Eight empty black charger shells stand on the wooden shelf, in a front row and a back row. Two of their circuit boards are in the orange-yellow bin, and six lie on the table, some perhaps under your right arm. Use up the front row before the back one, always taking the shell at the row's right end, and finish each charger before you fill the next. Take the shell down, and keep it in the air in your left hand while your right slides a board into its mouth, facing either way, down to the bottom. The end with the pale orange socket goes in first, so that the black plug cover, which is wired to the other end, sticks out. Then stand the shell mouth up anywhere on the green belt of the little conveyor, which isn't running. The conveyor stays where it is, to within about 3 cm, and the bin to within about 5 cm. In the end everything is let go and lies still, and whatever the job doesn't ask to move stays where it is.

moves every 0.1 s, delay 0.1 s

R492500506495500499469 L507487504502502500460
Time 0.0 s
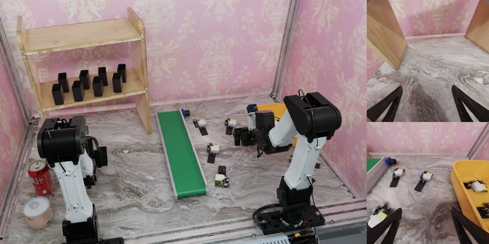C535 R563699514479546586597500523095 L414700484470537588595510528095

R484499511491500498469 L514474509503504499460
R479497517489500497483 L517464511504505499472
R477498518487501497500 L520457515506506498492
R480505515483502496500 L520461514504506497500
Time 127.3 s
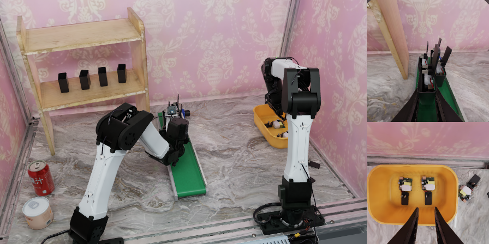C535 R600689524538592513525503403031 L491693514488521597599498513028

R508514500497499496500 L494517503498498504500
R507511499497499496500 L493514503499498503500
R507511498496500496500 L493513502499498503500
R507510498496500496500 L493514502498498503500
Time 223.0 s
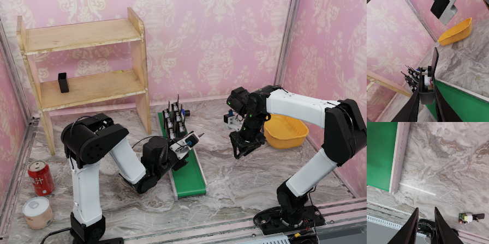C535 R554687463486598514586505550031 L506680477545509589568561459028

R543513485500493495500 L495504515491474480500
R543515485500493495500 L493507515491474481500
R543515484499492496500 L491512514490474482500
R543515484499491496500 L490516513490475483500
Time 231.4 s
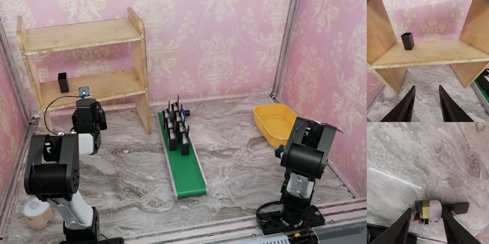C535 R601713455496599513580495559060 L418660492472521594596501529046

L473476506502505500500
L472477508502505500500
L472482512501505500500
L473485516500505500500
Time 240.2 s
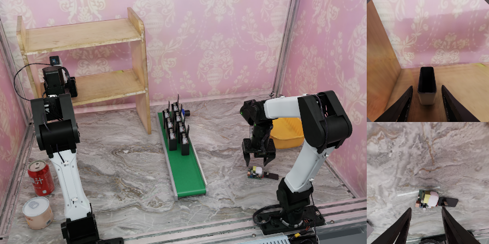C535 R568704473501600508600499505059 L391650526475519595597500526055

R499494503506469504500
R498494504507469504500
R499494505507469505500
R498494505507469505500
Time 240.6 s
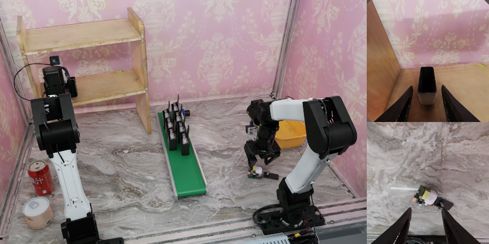C535 R569703471494599510594502533059 L391650526475519595597500526055

R498494506507469505500
R497494505508468505500
R498494505508468505500
R498494504508468506500
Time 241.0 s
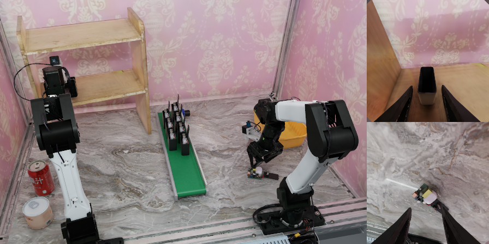C535 R570702472487598511582504558059 L391650526475519595597500526055

R497494504508468506500
R497494503507468506500
R497494502507468506500
R497494502507468506500
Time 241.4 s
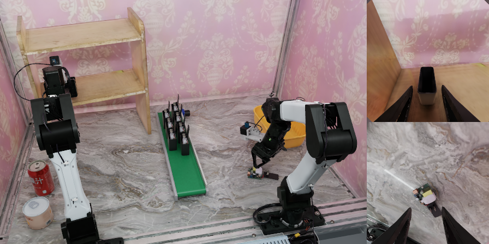C535 R571701472479597511562505578059 L391650526475519595597500526055

R497494501507468506500
R497494502506468506500
R498492502506471505500
R500490503506474505500
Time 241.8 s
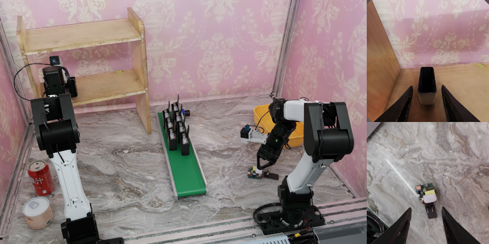C535 R572701471471596507535504594059 L391650526475519595597500526055

R502487502505481504500
R504487501504488504500
R504490500502493503500
R504493500502496502500
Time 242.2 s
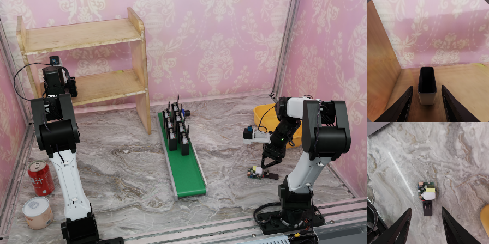C535 R575700471469595506525502597059 L391650526475519595597500526055

R502497501502497502500
R500500503502498502500
R498502503502498502500
R497505503
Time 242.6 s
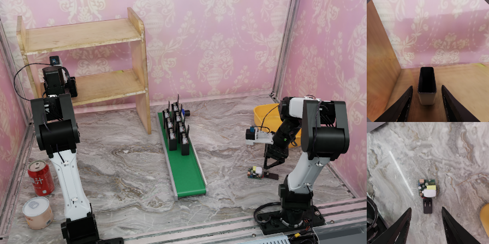C535 R576700471469595506523502597059 L391650526475519595597500526055

R497505503
R497503503
R497501504
R497501503
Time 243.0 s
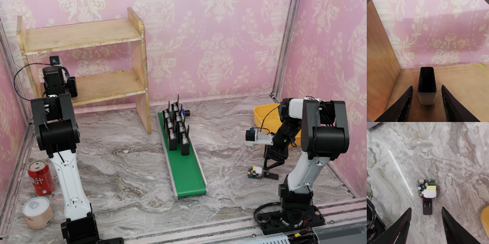C535 R576701471469595506522501597059 L391650526475519595597500526055

R497501502
R497501502
R498500502
R498500501
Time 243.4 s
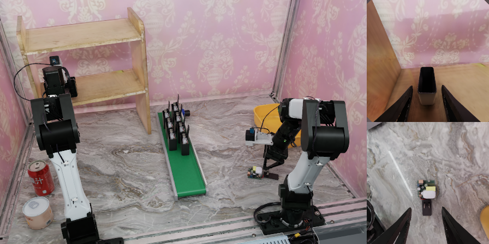C535 R575701471468594506522501598059 L391650526475519595597500526055

hold
hold
hold
hold
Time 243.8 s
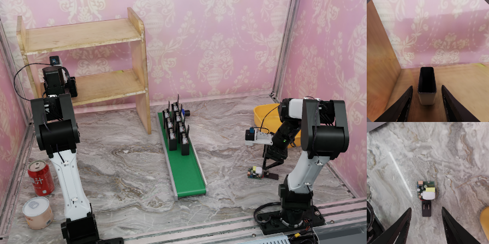C535 R575701472467594506522501598059 L391650526475519595597500526055

R498508500500500500505
R496516500500500500505
R496520501
R495519503
R496514506
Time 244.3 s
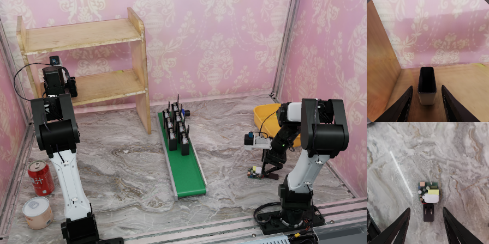C535 R574706470467594505521502598063 L391650526475519595597500526055

R497512506
R498510506
R498509505
R498509504
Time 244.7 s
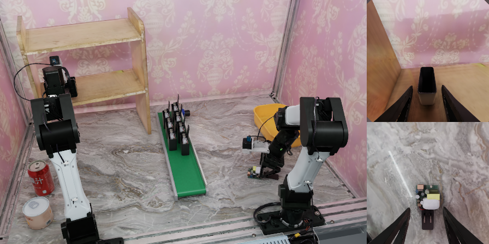C535 R573710471467594506521501598063 L391650526475519595597500526055

R498508503
R498509503
R498508503
R498506503
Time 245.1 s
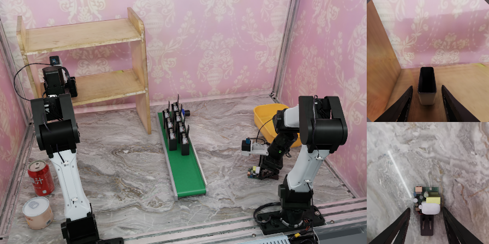C535 R573713471467594506521501598063 L391650526475519595597500526056

R499503502
R499501502
hold
hold
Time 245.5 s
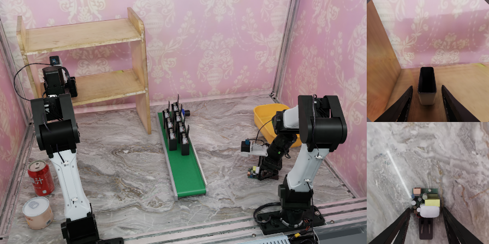C535 R572713472467594507521500598063 L391650526475519595597500526056

hold
hold
hold
hold
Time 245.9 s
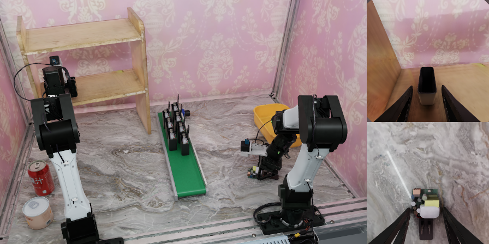C535 R572713472467594507522501598063 L391650526475519595597500526056

hold
R501501500500499500494 L500500500500500500494
R501500500500499500494 L500500500500500500494
R501500500500499500488 L500500500500500500488
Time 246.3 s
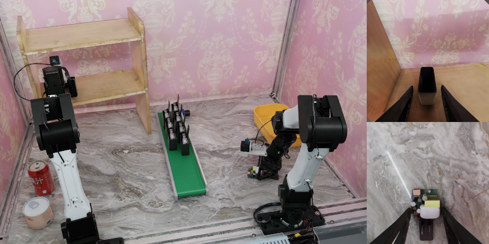C535 R572714472467594506522501597058 L391650526475519595597500526051

R501500500500499500488 L500500500500500500488
R501499500500499500488 L500500500500500500488
R501499501501499500488 L500500500500500500488
R500499501501499500494 L500500500500500500488
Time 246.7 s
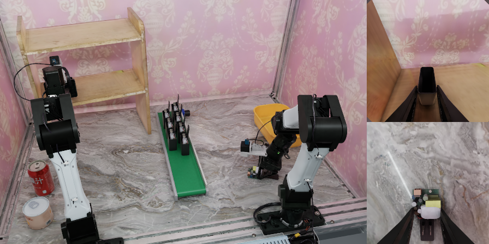C535 R572714472466594506522502598048 L391650526475519595597500526030

R500499501500499500494 L500500500500500500488
R500500501500499500494 L500501500500500500488
R500499501500500500504 L500500500500500500494
L500500500500500500494
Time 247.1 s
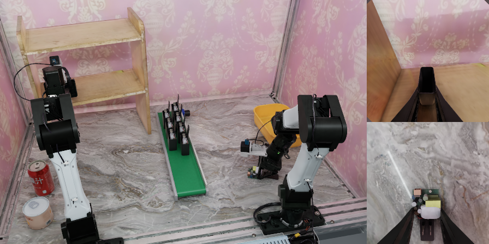C535 R572714472466594506521501598048 L391650526475519595597500526028

L500500500500500500494
L500500500500500500504
R499485501499501499500 L502497491
R497470500 L505494482
R496460501499502498500 L507492475
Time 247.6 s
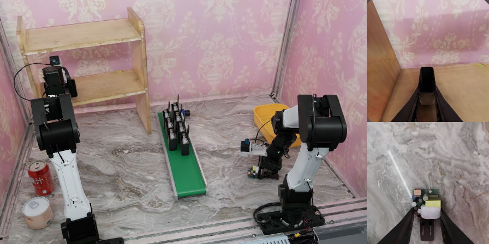C535 R572711472467594505521502598048 L391650525475519595597500526028

R486459497497505498500 L510492465
R477465491493507497500 L511494459
R469474486489509496500 L512498455
R467478487489512496500 L511500454
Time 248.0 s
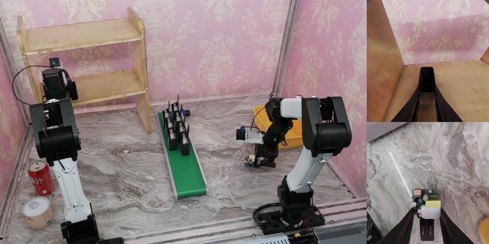C535 R565700472468595503520503598048 L395648514475518595597500525028

R466480490490514495500 L509500454
R466482492490515495500 L509502454
R466483493490515495500 L511504455499502503500
R466482494491515495500 L514507456499505506500
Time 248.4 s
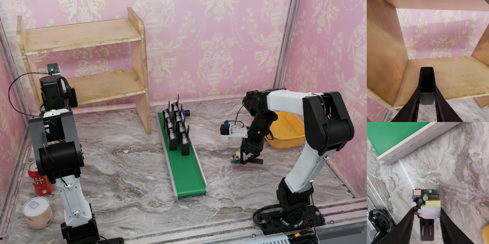C535 R550693469473596495526512596048 L399645498475515596597501525028

R466482495492515495500 L522513462499510511500
R465482495492515495500 L529516469500513515500
R465482495492515495500 L537518479501515518500
R465482494492514495500 L541518485503516520500
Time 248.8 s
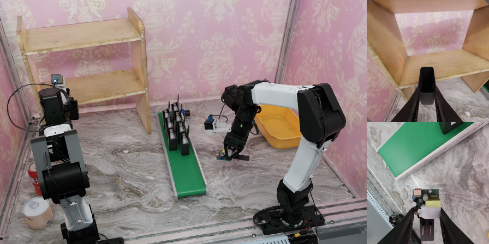C535 R539688468476597490534518593048 L406650489482514597598510516028

R465481494492514495500 L543516489504517521500
R465482494493513495500 L544514490505517521500
R465482494492513494500 L543512490506516521500
R465482493492512494500 L544512490506516521500
